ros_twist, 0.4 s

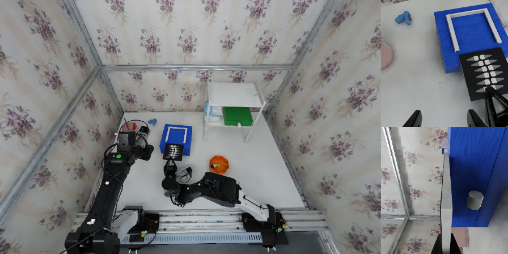R 292 158 93, 100 5 0, 0 0 -100, 6. L 295 264 213, 67 -21 -72, -31 -95 0, 48. Camera -119 65 882, 63 -2 -77, -1 -100 1

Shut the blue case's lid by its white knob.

right_twist: {linear: {x: 0.021, y: -0.002, z: 0.000}, angular: {x: 0.00, y: 0.00, z: 0.00}}
right_gripper: {position: 0.000}
left_twist: {linear: {x: 0.000, y: 0.000, z: 0.000}, angular: {x: 0.00, y: 0.00, z: 0.00}}
left_gripper: {position: 0.048}
